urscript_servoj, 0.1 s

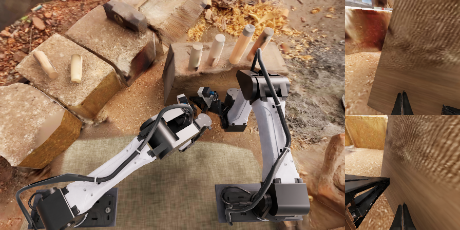R joints 0 175 67 82 -59 -25, 415 -109 53, 48 85 -21, 88 -48 5, 0. L joints -54 179 93 60 -70 -29, 409 -49 56, 95 29 -14, 30 -95 8, 0. Camera 53 -4 784, 37 -2 -93, -3 -100 1
servoj([-0.0073, 3.0503, 1.1719, 1.4306, -1.0251, -0.4285]) # right
rq_move(255) # right
servoj([-0.9461, 3.1251, 1.6164, 1.0444, -1.2131, -0.5142]) # left
rq_move(255) # left

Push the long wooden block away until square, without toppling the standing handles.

servoj([0.0223, 3.0311, 1.2354, 1.4553, -0.9021, -0.3975]) # right
servoj([-0.8609, 3.1044, 1.6703, 1.0445, -1.1602, -0.4917]) # left
